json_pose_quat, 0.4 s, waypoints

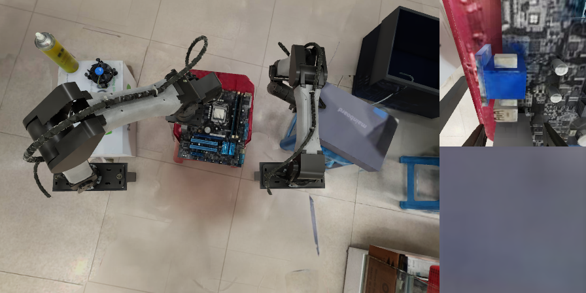R 267 -480 -159, -39 -91 -16, -5 -15 99, 93. L 178 27 21, 0 1 -100, -14 -99 -1, 51. Camera -5 -12 808, 12 -8 -99, -1 -100 8
{"right": {"position": [0.267, -0.480, -0.159], "rotation": [0.635, 0.745, -0.150, -0.137], "gripper": 0.093}, "left": {"position": [0.178, 0.027, 0.021], "rotation": [0.003, -0.997, 0.071, 0.002], "gripper": 0.051}}

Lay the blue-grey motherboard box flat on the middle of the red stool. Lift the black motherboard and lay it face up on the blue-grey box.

{"right": {"position": [0.266, -0.481, -0.159], "gripper": 0.052}, "left": {"position": [0.177, 0.028, 0.020], "rotation": [0.007, -0.997, 0.072, 0.003], "gripper": 0.009}}
